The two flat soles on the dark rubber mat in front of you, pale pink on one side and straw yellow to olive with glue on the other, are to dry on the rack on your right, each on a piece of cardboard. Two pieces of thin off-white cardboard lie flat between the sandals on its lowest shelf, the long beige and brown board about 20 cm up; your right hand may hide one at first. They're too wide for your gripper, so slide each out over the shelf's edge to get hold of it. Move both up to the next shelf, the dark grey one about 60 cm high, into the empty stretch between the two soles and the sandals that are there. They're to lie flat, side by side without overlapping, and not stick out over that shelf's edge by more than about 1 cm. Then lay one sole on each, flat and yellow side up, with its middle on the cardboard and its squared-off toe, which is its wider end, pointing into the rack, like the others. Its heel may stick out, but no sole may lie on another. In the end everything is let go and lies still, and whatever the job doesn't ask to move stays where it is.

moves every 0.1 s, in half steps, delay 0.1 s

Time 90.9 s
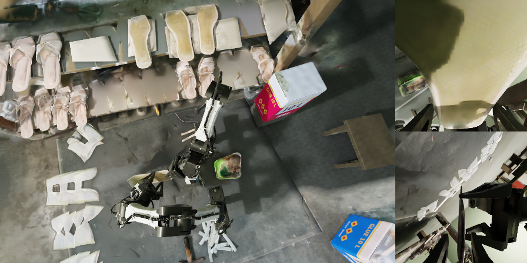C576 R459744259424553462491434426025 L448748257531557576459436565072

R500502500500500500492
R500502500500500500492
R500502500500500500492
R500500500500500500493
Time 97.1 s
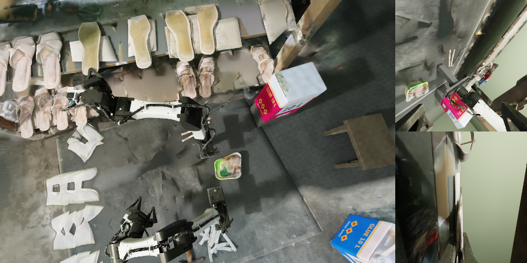C576 R393668358457504590498400503006 L437742228510559580450434556094

hold
hold
hold
R498500500500498498540
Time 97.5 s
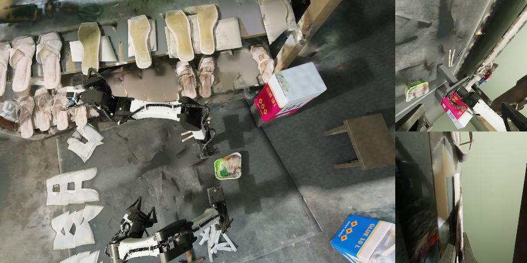C576 R393667358457504590500400504006 L437742228510559580450434556094

R500500498500498498540
R502498496500500498535
R506498497500502498509
R512498485
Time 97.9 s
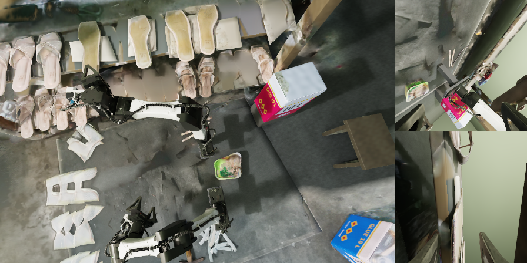C576 R392668358455504589500400504052 L437742228510559580450434556094

R518498472
R528496451
R541496433
R553486412
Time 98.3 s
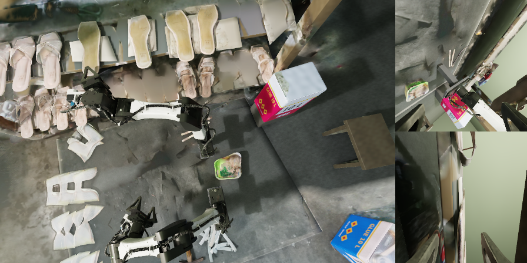C576 R392670353453505588498400504052 L437742228510559580450434556094

R566478408502508502500
R567478416501512504500
R564486425502514502500
R553492448502516500500
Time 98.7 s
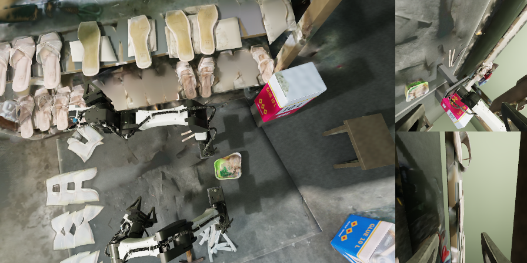C576 R397667338450504587500400504052 L437742228510559580450434556094

R545496463502516498500
R540494483502514498500
R535494492502514498500
R533494498500512498500
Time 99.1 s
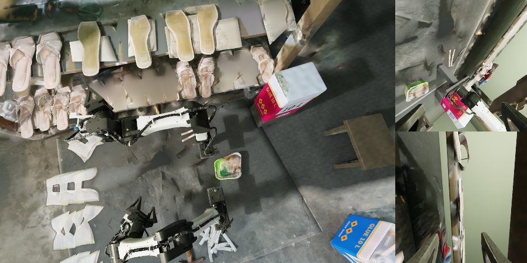C576 R399667333452503588500400504052 L437742228510559580450434556094

R531494498500510498500
R529492496500508498500
R527488495502508498500
R525488497502506500500
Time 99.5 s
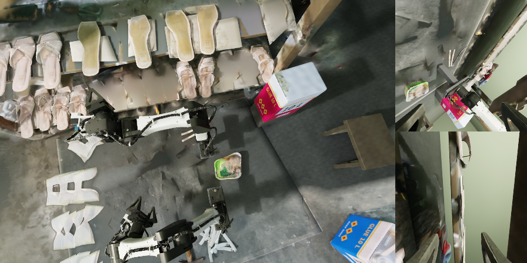C576 R400668333454504589499400504052 L437742228510559580450434556094

R518488500
R512494502
hold
R496508498
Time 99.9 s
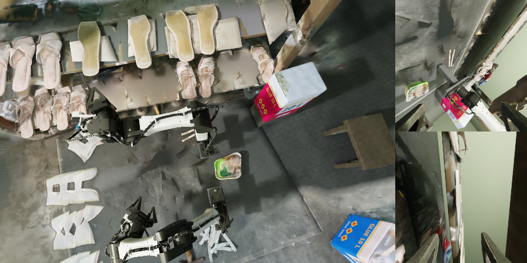C576 R403666333456503590501400504052 L437742228510559580450434556094

R494508497
R494506497
R494504499
R496504499
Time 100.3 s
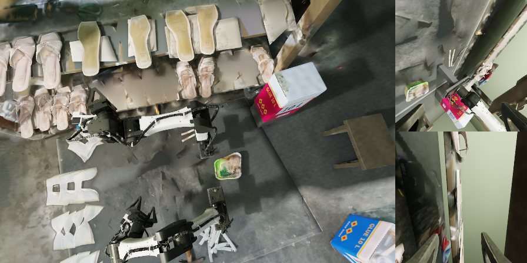C576 R403666333456503590500400503052 L437742228510559580450434556094

R496504499
R496502499
R496500499
R496500499
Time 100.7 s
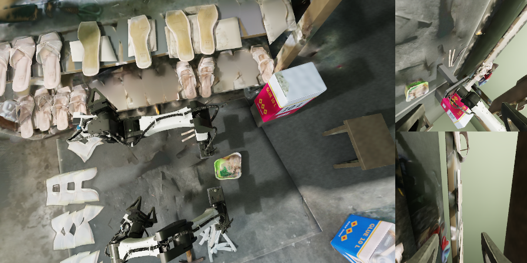C576 R403667333456503590499400503052 L437742228510559580450434556094

R496500499
R496500499
R496500499
R496500499
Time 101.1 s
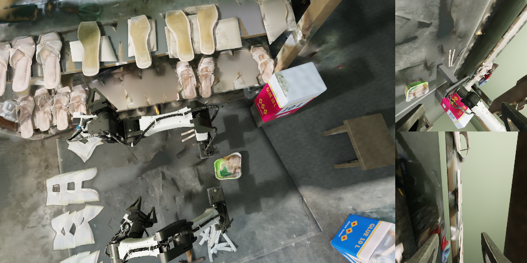C576 R403667333456503590499400503052 L437742228510559580450434556094

hold
hold
hold
hold
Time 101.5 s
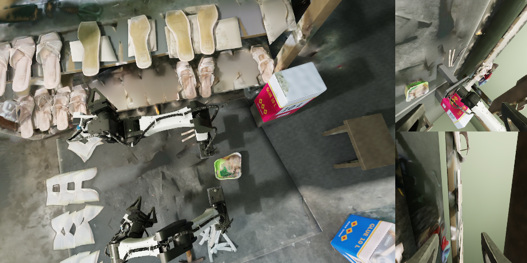C576 R403667333456503590499400503052 L437742228510559580450434556094

hold
hold
hold
hold
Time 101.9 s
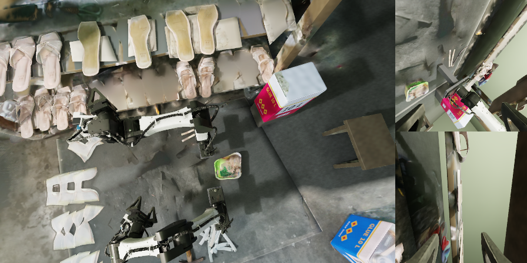C576 R403666333456503590499400503052 L437742228510559580450434556094

done
